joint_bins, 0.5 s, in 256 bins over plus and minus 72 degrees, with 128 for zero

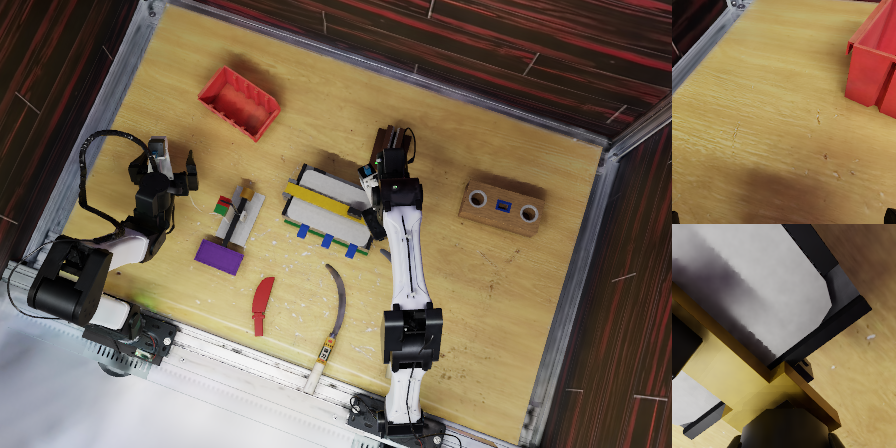R joints 22 121 109 -78 0 -23, 377 -150 120, 0 0 -100, 72 -70 0, 38. L joints -1 91 22 41 -20 -6, 373 354 75, 83 32 -45, 33 -94 -6, 94. Camera 69 -144 1469, 20 7 -98, 33 -94 0

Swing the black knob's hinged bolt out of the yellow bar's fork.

105 113 98 152 86 103 75 128 128 128 128 128 128 255
